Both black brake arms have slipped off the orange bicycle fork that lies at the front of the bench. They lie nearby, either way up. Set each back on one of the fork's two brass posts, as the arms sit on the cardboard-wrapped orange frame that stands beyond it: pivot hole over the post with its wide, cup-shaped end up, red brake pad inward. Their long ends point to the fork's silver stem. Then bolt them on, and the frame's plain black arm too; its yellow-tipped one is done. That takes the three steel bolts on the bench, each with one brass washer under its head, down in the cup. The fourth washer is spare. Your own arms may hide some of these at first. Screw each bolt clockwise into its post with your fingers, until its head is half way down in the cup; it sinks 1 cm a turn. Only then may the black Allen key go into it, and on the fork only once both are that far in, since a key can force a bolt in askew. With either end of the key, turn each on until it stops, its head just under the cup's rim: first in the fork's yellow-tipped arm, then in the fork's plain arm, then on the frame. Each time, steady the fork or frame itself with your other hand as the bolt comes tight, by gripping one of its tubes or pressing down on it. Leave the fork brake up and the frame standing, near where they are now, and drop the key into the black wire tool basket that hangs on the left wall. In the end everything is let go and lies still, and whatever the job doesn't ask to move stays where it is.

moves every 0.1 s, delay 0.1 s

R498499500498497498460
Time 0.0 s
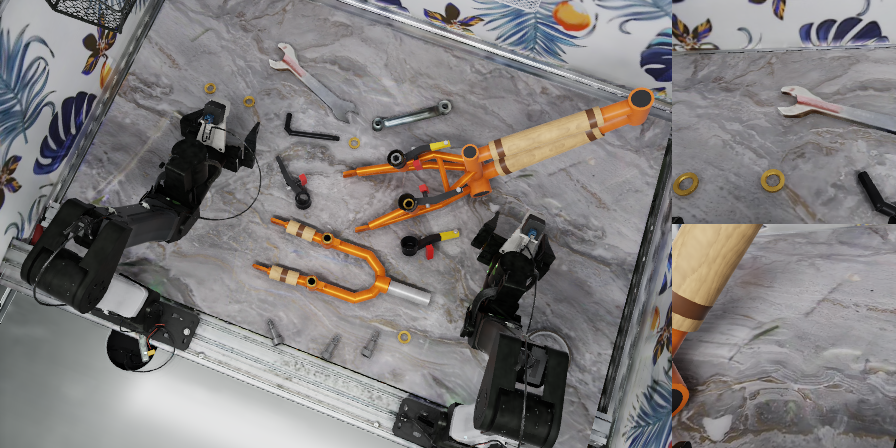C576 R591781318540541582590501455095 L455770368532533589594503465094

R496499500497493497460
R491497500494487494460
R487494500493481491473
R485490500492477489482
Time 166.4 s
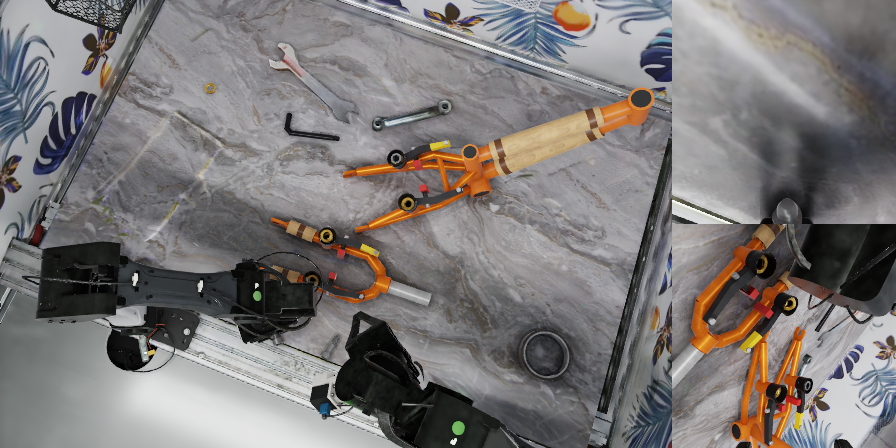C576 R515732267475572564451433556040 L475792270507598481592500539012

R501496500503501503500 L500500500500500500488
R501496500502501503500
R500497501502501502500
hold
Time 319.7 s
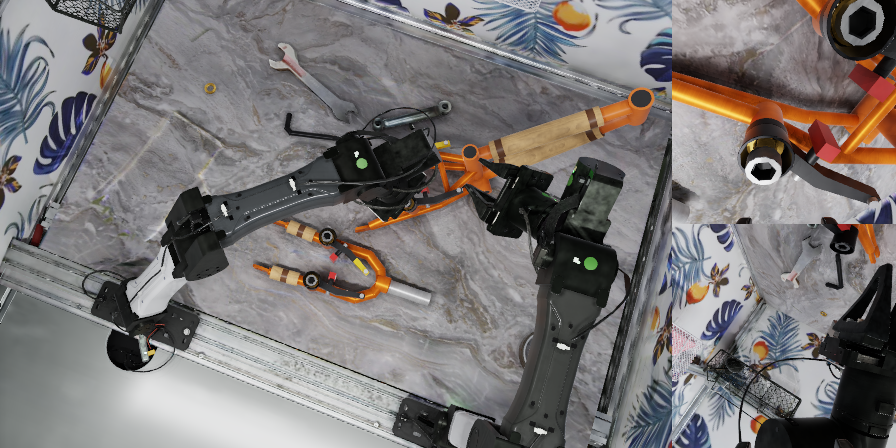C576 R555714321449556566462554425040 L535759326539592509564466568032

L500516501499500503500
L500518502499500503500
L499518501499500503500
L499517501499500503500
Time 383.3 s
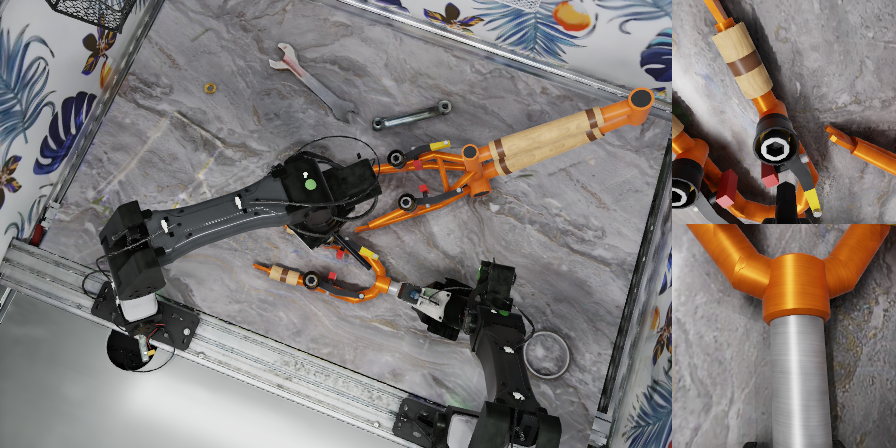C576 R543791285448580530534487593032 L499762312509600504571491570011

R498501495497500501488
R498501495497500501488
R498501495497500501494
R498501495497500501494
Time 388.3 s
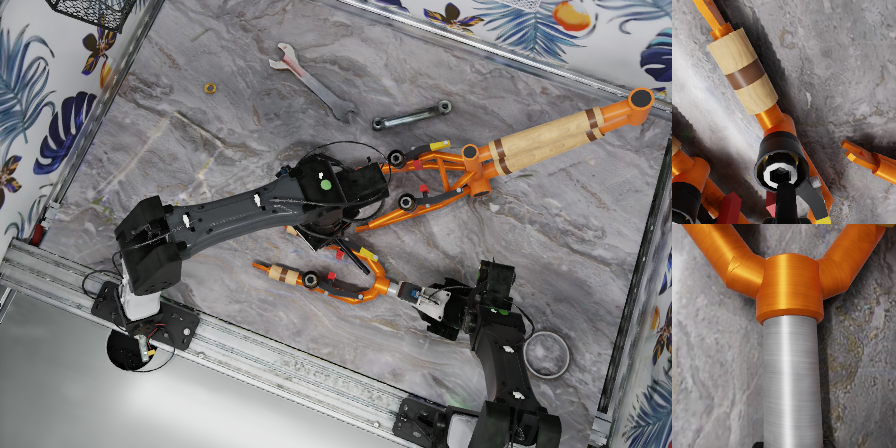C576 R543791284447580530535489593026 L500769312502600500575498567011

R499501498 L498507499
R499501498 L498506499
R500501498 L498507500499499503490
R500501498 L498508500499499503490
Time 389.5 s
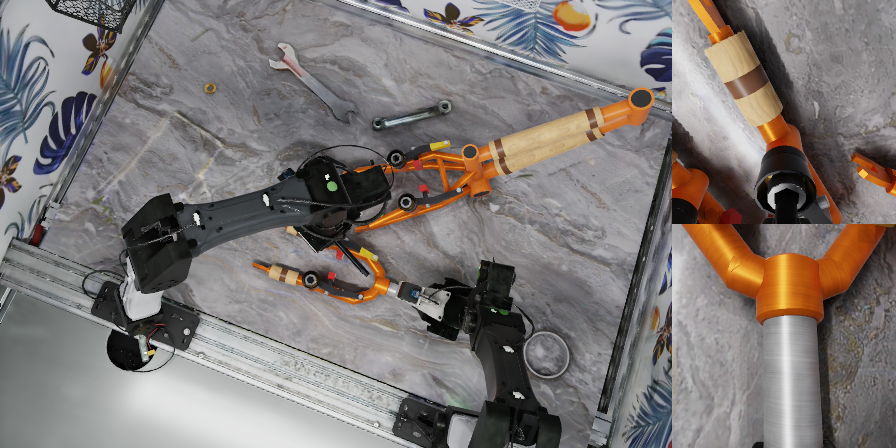C576 R543791284447580530535489593026 L500773312500600499575501567011

R499500498 L498505500
R500500498 L498505500
R500500498 L498505500
R499501498 L498505499
R499501498 L498505499
R500500498 L498505499
R500500498 L498504500
R499500498 L498505500
R499501498 L498505500
R500501498 L498505500
R500500498 L499504500
R499501498 L499503500
R500501498 L499503500500523501490
R500501498 L499503500500545501490
R499501498 L500504500500564501490
R500500498 L500504500500574501490
R499501498 L500504500500579501490
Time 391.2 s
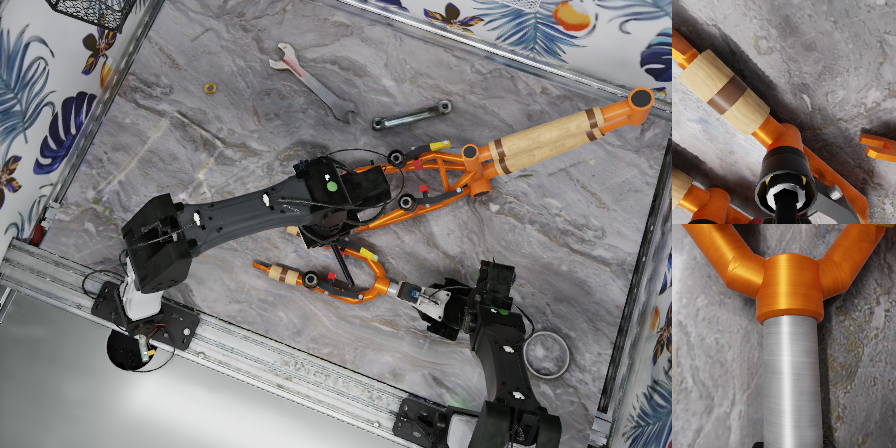C576 R543791284447580529535489593026 L500773312500600499594501533011

R499501498 L500504500500581501490
R500500498 L500504500500582501490
R500501498 L500504500500583501490
R499501498 L500504500500583501490
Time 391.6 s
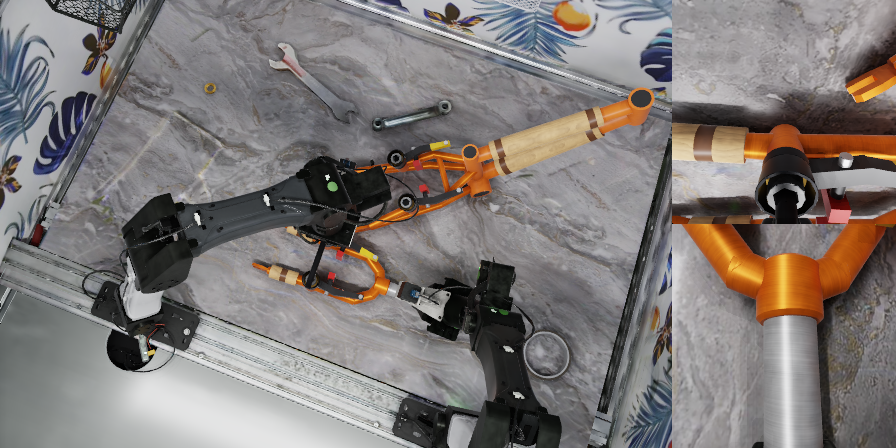C576 R543791284447580529535489593026 L500773312500600499591500459011

R500500498 L499504500500583501490
R500501498 L499503500500583501490
R500501498 L499504500500584501490
R499501498 L499504500500584501490
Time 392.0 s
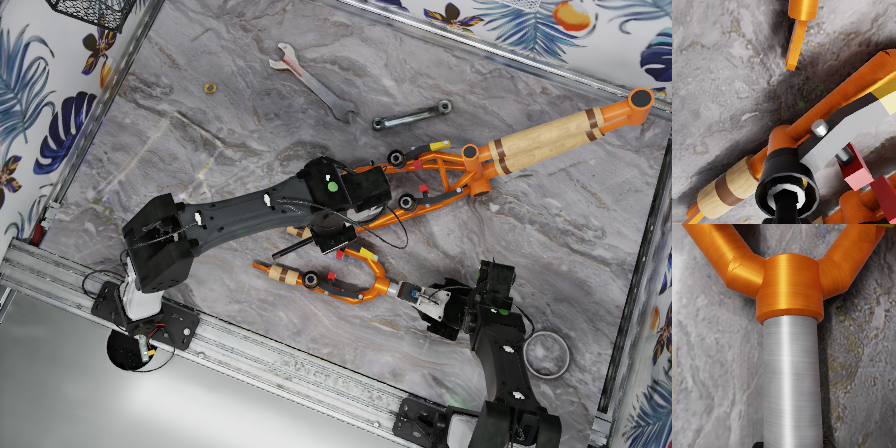C576 R543791284447580529535489593026 L500773312500600499535500406011

R499501498 L499503500500584501490
R500501498 L499503500500583501490
R500501498 L499503500500583501490
R500501498 L498503500500583501490
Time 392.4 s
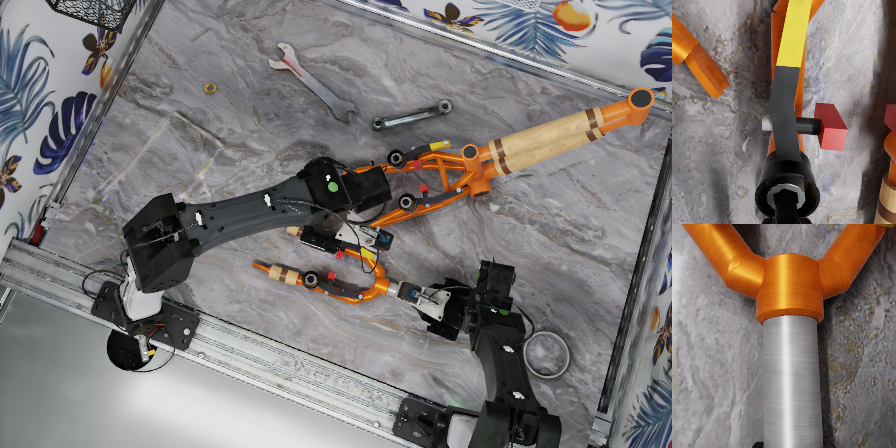C576 R543791284447580529535489593026 L499774312500600499458499409011

R499500498 L498503500500584501490
R499501498 L498503501500584501490
R500501498 L498503501500584501490
R500501498 L498503501500561501490
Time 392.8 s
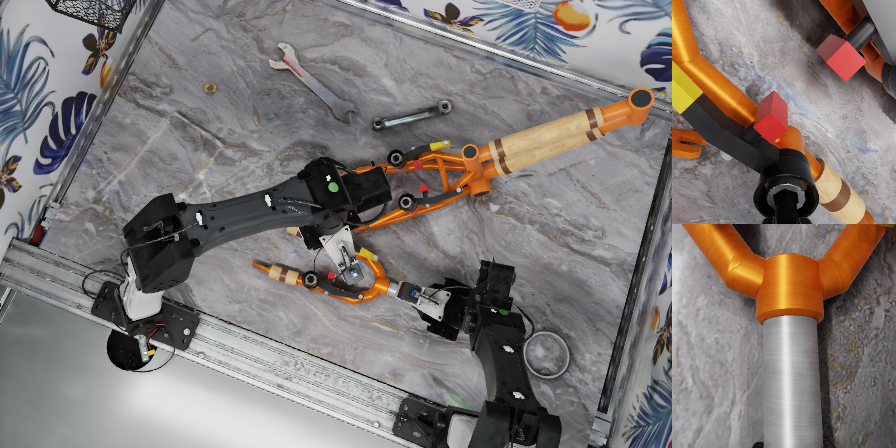C576 R543791284447580529535489593026 L499774312500600499410499457011

R500501498 L498503501501540501490
L498503501501525501490
L498503501500518501490
L497503501500514501490
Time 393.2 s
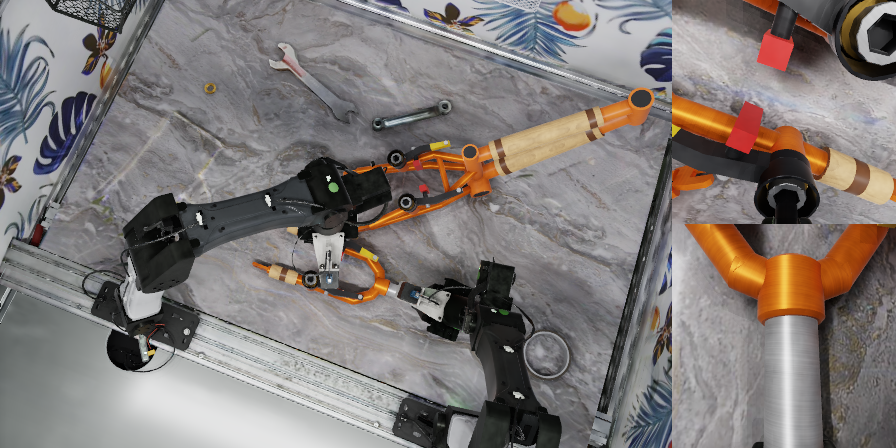C576 R543791284447580529535489593026 L499774312500600499400500497011

L498503500500512501490
L498503500500511502490
L498503500500510502490
L497503500500509502490
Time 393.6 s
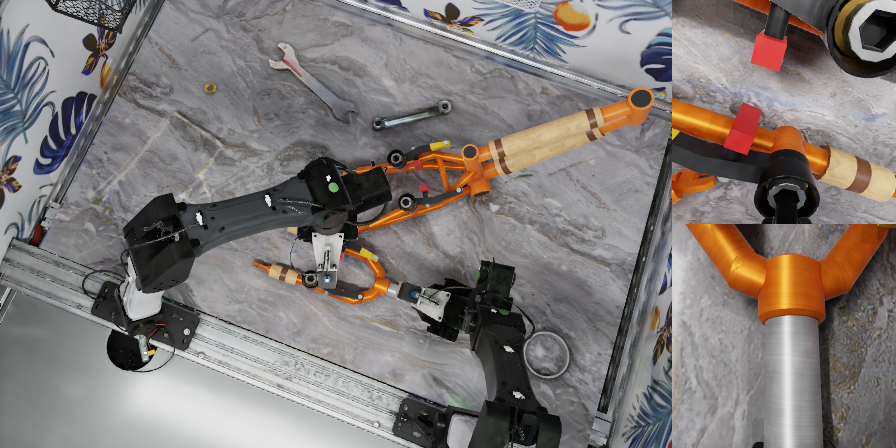C576 R543791284447580529535490593026 L499774312500600499400500500011

L498503500500509502490
L497503500500509502490
L497503500500509502490
L497503500500509502490
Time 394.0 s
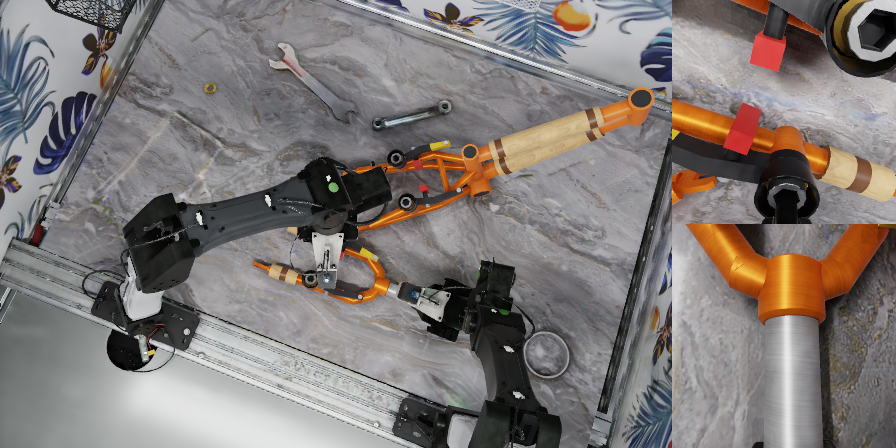C576 R543791284447580529535490593026 L499774312500600499400500501011

L497503500500486502490
L498503500500464502490
L498503500500465502490
L497503500500475502490
L497503500500487502490
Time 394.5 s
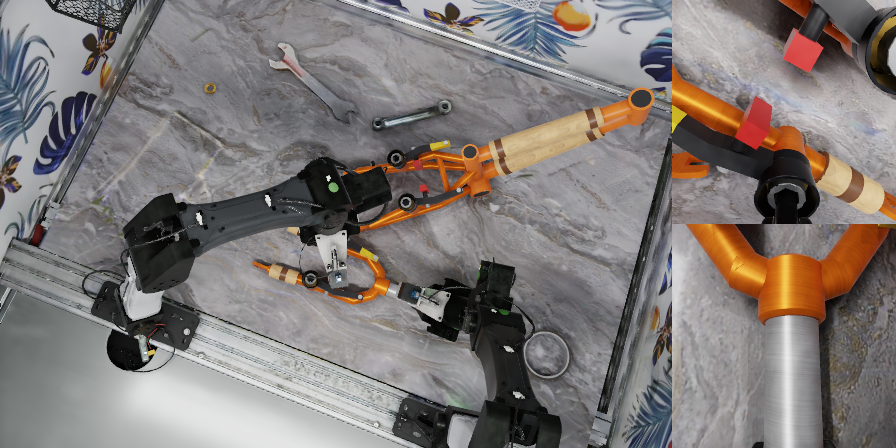C576 R543791284447580529535490593026 L499774312500600499402500479011

L497503500500493502490
L497503500500495502490
L497503500500497502490
L497503500
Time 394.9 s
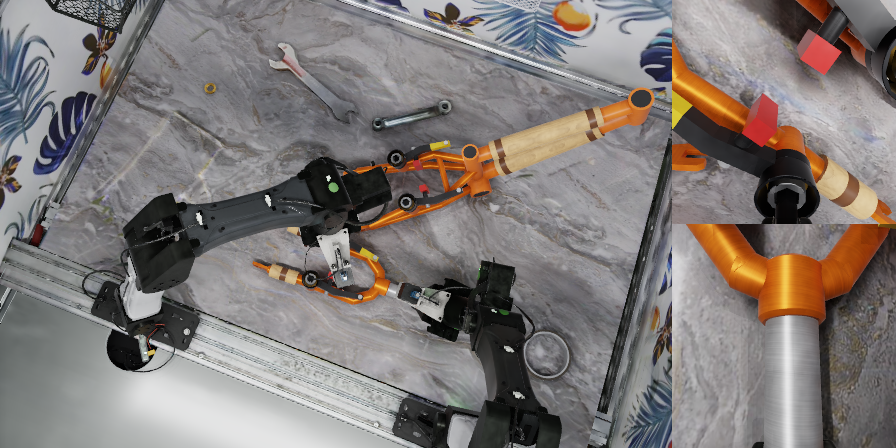C576 R543791284447579529535489593026 L499774312500600499404500472011

L498503500
L497503500
L497503500
L497503500
L497503500
L497503500
L498501500
L498499500
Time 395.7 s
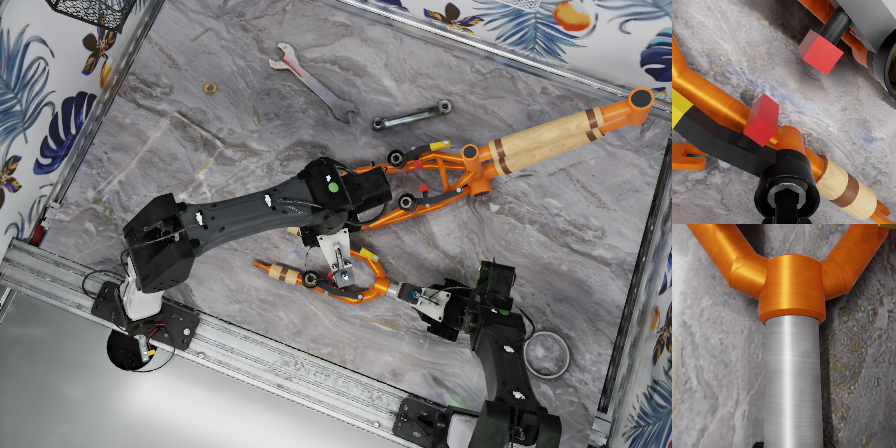C576 R543791284447579529535489593026 L499774312500600499404500471011

L499495500
L499491500
L499484500501499499490
L500477501502500497490
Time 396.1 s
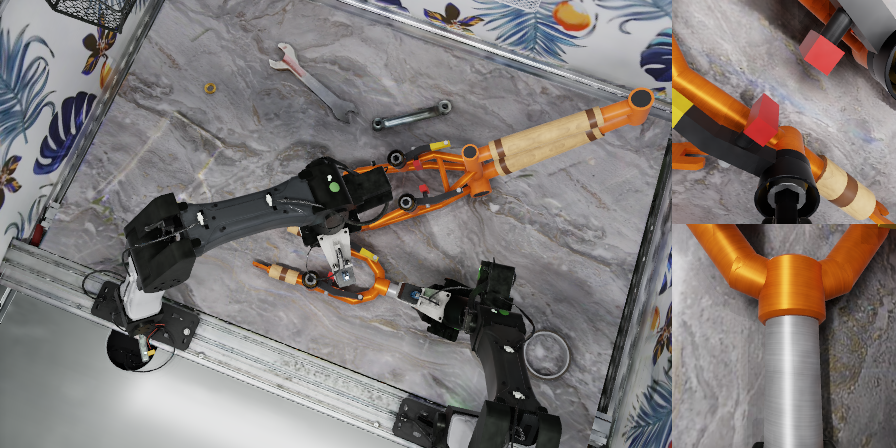C576 R543791284447579529535489593026 L500774312500600499404499471011

L500469501503500494490
L501460501504500491490
L501461501504500491490
L502464501503500492490
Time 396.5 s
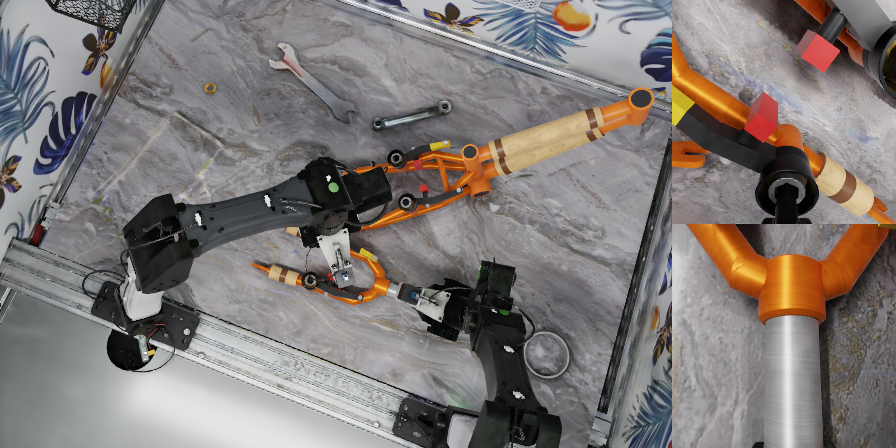C576 R543791284447579529534488593026 L499773311499600499404499470011

L503472501502500494490
L504477501502500494490
L504479501502500494490
L504479501502500494490
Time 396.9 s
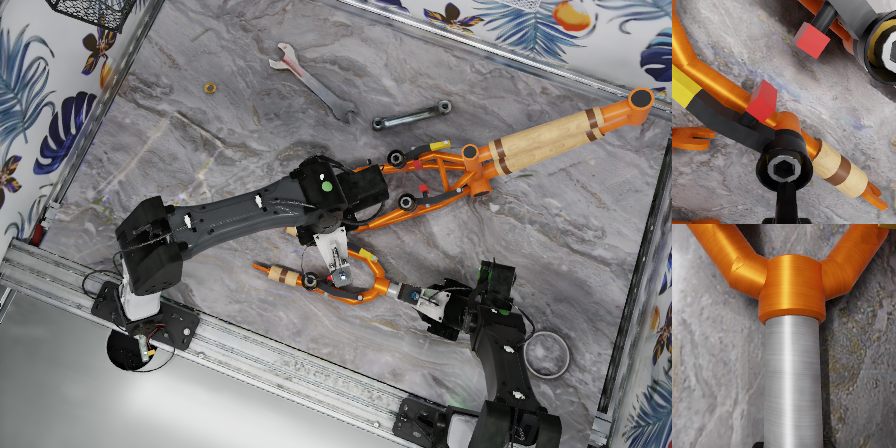C576 R543791284447579529533488594026 L498769312501600501404501470011

L505479501502500494490
L505479501501500494490
L505479501501500494490
L505479501501500494490
L505479500501500494490
L505479500501500494490
L505481500501500494490
L504483499501500495490
L504483499501500495490
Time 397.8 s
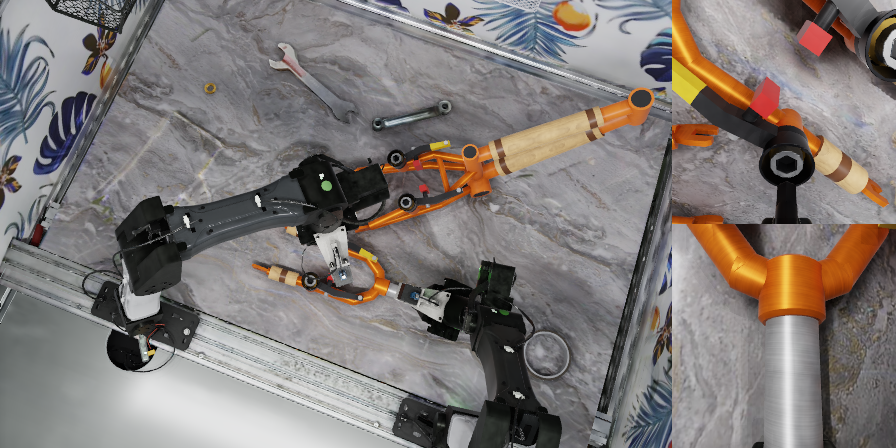C576 R543791284447579529533488594026 L499768312502600502405502470011

L504483500501500495490
L504483500501500495490
L504483500501500494490
L504483500501500494490
L504483500501500495490
L504484499501500495490
L504484499501500495490
L504484500501500495490
L504484500501500495490
L504484500501500495490
L504484500501500495490
L504484500501500495490
L503486500501500495490
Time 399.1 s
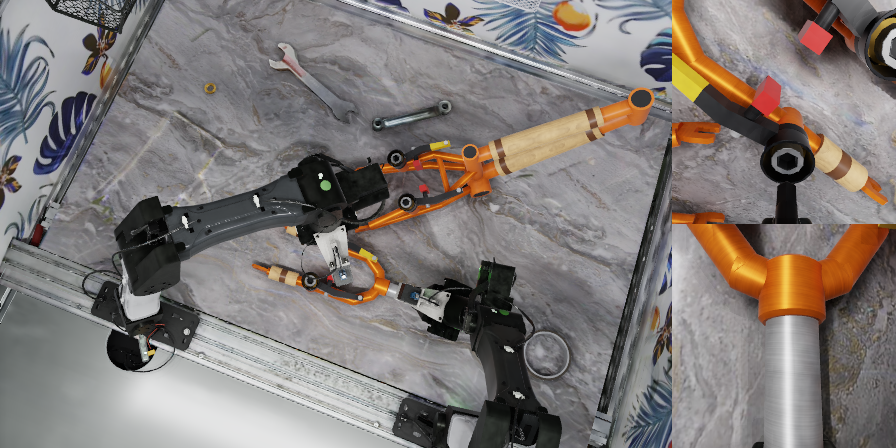C576 R543791284447579529533488594026 L499767312503600502405503470011

L502490500500500496490
L501496499
hold
L502501498
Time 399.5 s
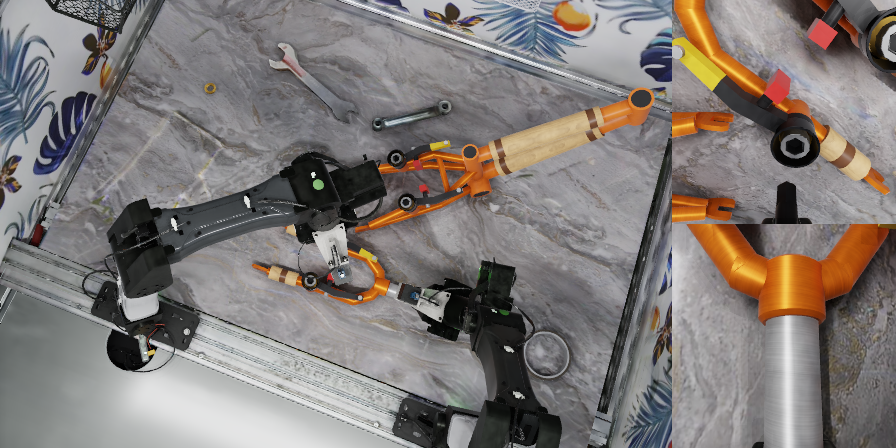C576 R543791284447579529533488594026 L499764312506600503405507470011

L502501498
L502501498
L501501498
L501501499
L502501498
L502501498
L502501498
L501501499
L501501499497479499490
L502501498496457499490
L501501499495439498490
L501501499494429498490
L501502500494424498490
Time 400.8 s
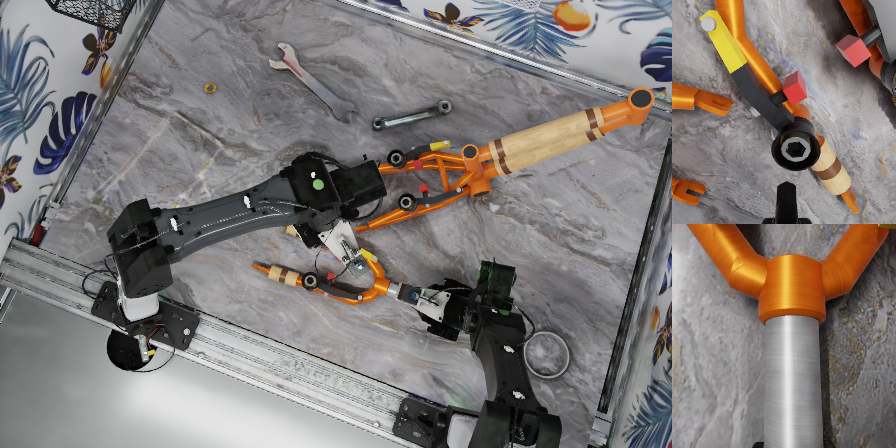C576 R543791284447579529533488594026 L499763312506600503418507444011

L501502499494422498490
L502502499494421497490
L502502500494421497490
L501502500494421497490
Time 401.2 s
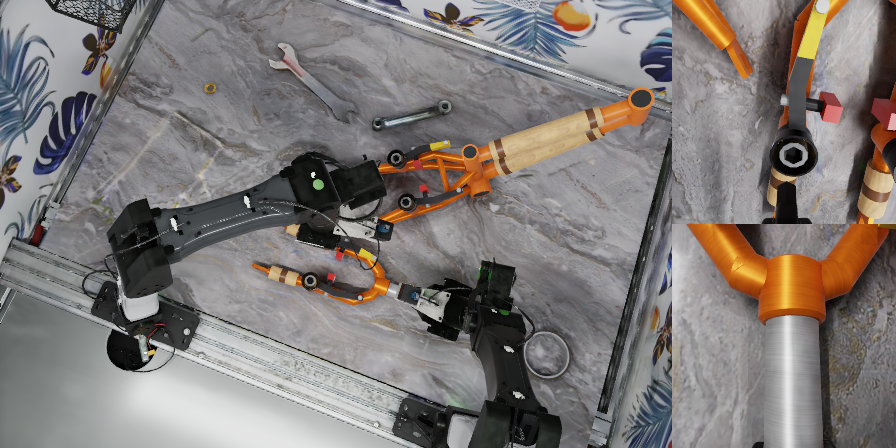C576 R543791284447579529533488594026 L499763312506600503477504403011

L501502500494420497490
L501502500494420498490
L500502501494420498490
L500502501494420498490
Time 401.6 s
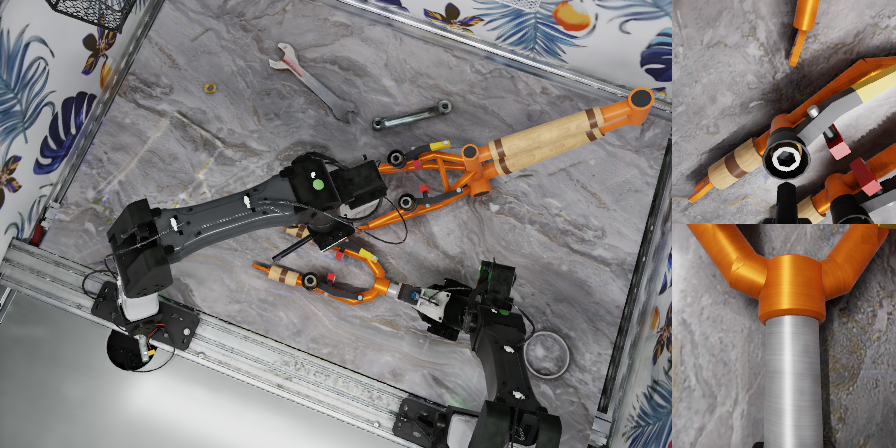C576 R543791284447579529533488594026 L500763312506600503551499414011

L501502501495420498490
L501502501495420498490
L500502502495420498490
L500502503495420498490
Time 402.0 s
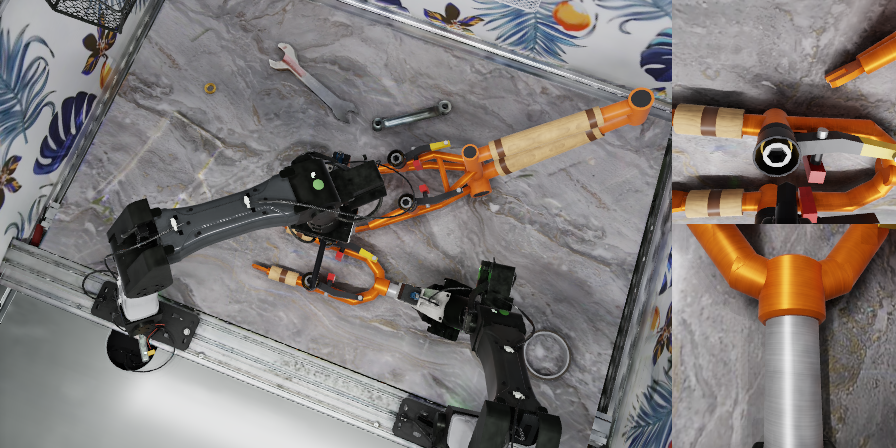C576 R543791284447579529533488594026 L500763311506600501598494483011

L500502502495420498490
L501502502497442499490
L501502502498464499490
L500502502500482500490
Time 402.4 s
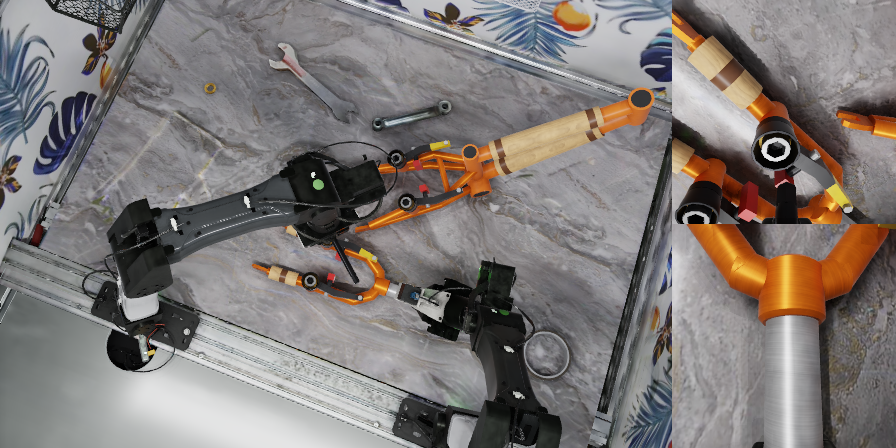C576 R543791284447579529533488594026 L500763312506600501587494548011

L500502502500491500490
L500502502501495500490
L500502503
L500502502
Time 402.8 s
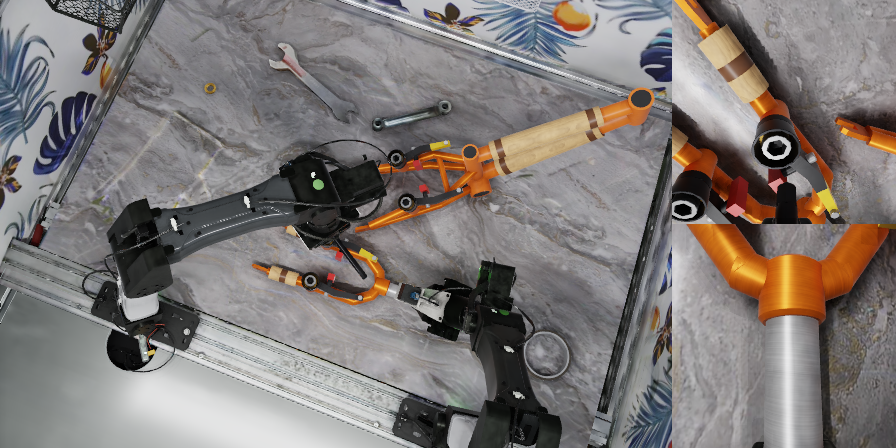C576 R543791284447579529533488594026 L500763312507600501581494558011

L500502502
L500502502
L500502503
L500502503
